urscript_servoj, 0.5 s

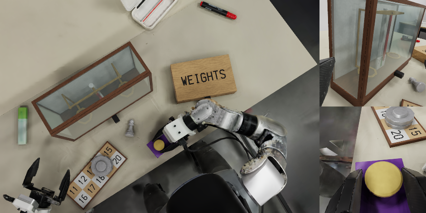R joints -21 -39 22 -28 21 30 59, 190 0 78, -4 90 -44, 100 3 -2, 34. L joints -20 48 29 35 -39 5 -91, 286 267 153, 61 -79 10, -79 -60 10, 82. Camera 151 26 952, 15 -10 -98, -54 -84 0
servoj([-0.3660, -0.6807, 0.3925, -0.4854, 0.3596, 0.5302, 1.0330]) # right
rq_move(148) # right
servoj([-0.3514, 0.8465, 0.5135, 0.6195, -0.6737, 0.0918, -1.5937]) # left
rq_move(0) # left

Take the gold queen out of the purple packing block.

servoj([-0.3644, -0.6797, 0.3925, -0.4857, 0.3512, 0.5224, 1.0273]) # right
rq_move(179) # right
